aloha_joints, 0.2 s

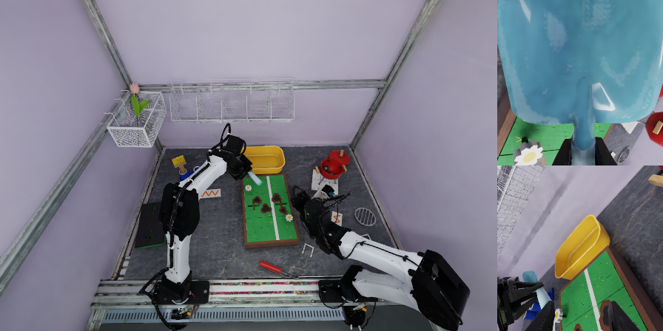R joints 42 66 27 21 33 63, 322 -143 183, 96 12 -25, -12 -61 -78, 42. L joints -24 117 102 -42 14 -64, 456 55 139, 37 -44 -82, 47 -67 57, 19. Camera -118 54 877, 64 0 -77, -1 -100 -1
[-0.424, 2.045, 1.775, -0.738, 0.245, -1.117, 0.20, 0.730, 1.151, 0.477, 0.372, 0.572, 1.101, 0.45]

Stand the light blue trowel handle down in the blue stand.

[-0.405, 1.941, 1.678, -0.581, 0.160, -1.008, 0.00, 0.583, 1.010, 0.482, 0.056, 0.406, 1.053, 0.44]
